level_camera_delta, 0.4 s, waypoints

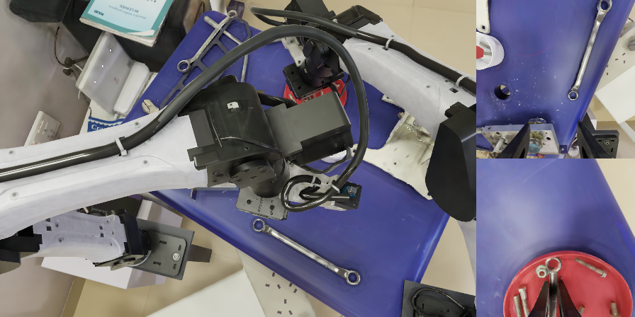R 72 646 367, -13 96 23, 91 2 42, 8. L 9 509 110, 17 99 -3, -27 1 -96, 45. Camera 663, -10 95 31, 99 10 0

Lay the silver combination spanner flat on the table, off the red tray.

R509527489494500495492 L471482549500480501501
